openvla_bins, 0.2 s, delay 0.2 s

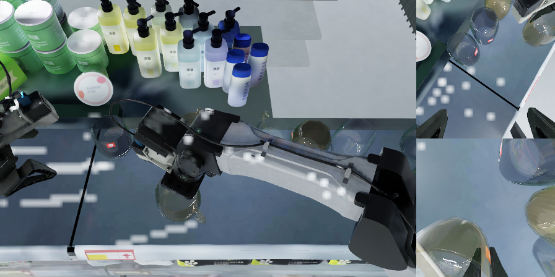R -54 84 672, -20 33 92, 43 -82 38, 11. L -295 26 555, 42 17 89, 54 74 -40, 92. Camera 709, 2 -49 -87

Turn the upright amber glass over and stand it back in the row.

128 130 131 128 128 128 0 128 128 128 129 128 128 255
